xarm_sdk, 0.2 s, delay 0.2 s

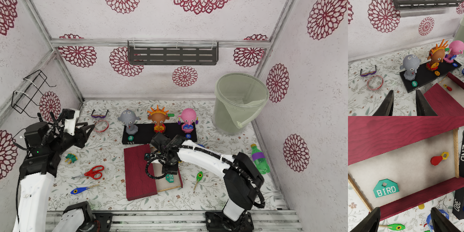R 226 -45 102, 20 10 -98, 98 -9 19, 70. L 298 286 305, 87 -37 -34, -39 -92 1, 29. Camera -134 -58 887, 64 -1 -77, -1 -100 1
right.set_servo_cartesian([225.6, -45.4, 101.9, 169.1, -6.7, 86.0])
right.set_gripper_position(626)
left.set_servo_cartesian([297.7, 285.7, 304.6, 178.6, -70.4, -21.8])
left.set_gripper_position(264)

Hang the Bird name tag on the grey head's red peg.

right.set_servo_cartesian([198.1, -47.0, 79.7, 178.3, -0.8, 93.8])
right.set_gripper_position(628)
left.set_servo_cartesian([297.7, 285.7, 304.4, 178.5, -70.3, -21.8])
left.set_gripper_position(267)
